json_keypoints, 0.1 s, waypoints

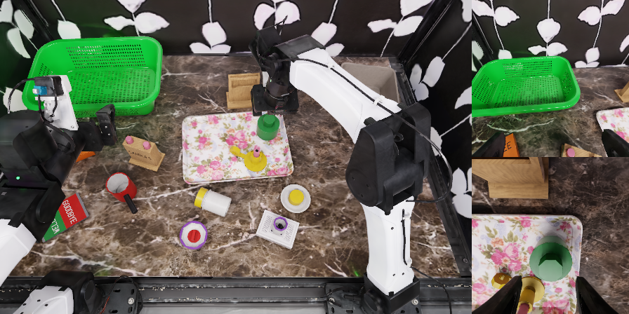R 441 -99 107, 22 3 -97, 8 -100 -1, 55. L 347 293 241, 94 -1 -33, -1 -100 0, 93. Camera -3 -2 719, 45 -1 -89, 0 -100 1
{"right": {"points": [413.9, -102.3, 223.8, 437.8, -61.8, 107.2, 443.8, -136.2, 106.5]}, "left": {"points": [233.2, 293.9, 279.9, 346.3, 236.6, 240.7, 346.9, 349.8, 240.6]}}

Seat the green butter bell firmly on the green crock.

{"right": {"points": [410.5, -99.5, 222.5, 432.7, -60.2, 105.3, 438.3, -134.4, 105.1]}}
